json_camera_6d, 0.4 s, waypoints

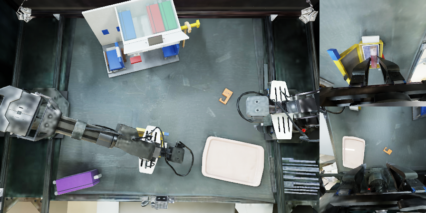R 289 24 664, -28 15 95, 1 -99 16, 63. L -43 152 816, -2 17 99, -16 97 -17, 19. Camera 867, -1 -17 -99
{"right": {"position": [0.289, 0.024, 0.664], "rotation": [-0.959, -0.054, -0.280, 0.008, -0.987, 0.162], "gripper": 0.063}, "left": {"position": [-0.043, 0.152, 0.816], "rotation": [0.987, 0.162, -0.007, -0.160, 0.972, -0.170], "gripper": 0.019}}

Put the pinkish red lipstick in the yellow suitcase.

{"right": {"position": [0.289, 0.024, 0.663], "rotation": [-0.958, -0.053, -0.281, 0.007, -0.987, 0.162], "gripper": 0.063}, "left": {"position": [-0.043, 0.152, 0.816], "rotation": [0.987, 0.161, -0.007, -0.160, 0.972, -0.170], "gripper": 0.031}}
